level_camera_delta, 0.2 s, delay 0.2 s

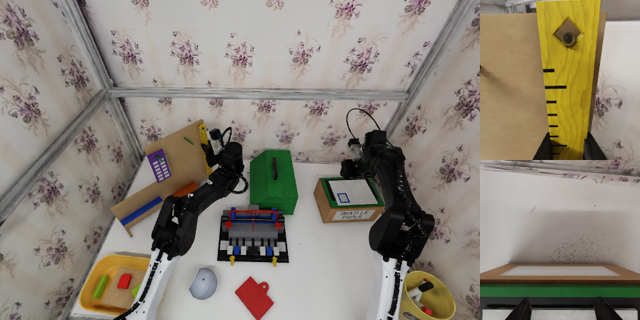R 432 702 604, -2 88 47, 100 0 4, 50. L -139 617 685, -68 0 73, 73 -1 68, 25. Camera 851, 0 72 70, 100 1 0

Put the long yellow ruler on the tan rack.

R500500500500500500500 L493501506499500501475
